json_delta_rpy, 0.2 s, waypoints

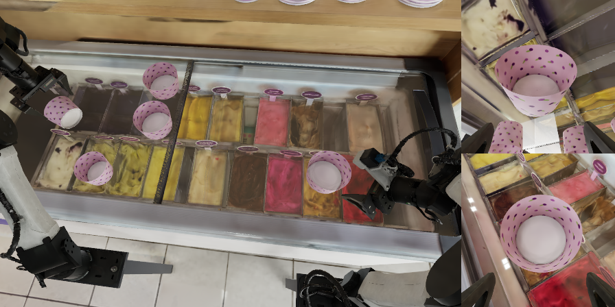R 261 -336 88, 35 62 -71, 86 -50 -1, 94. L 402 486 120, -7 -15 -99, 89 -45 0, 93. Camera 28 -88 730, 40 9 -91, 11 -99 -5

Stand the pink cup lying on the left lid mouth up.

{"left": {"position": {"x": 1.4, "y": 6.0, "z": -24.2}, "rotation": {"roll": 0.0, "pitch": 0.0, "yaw": -1.4}, "grip": 1.00}}
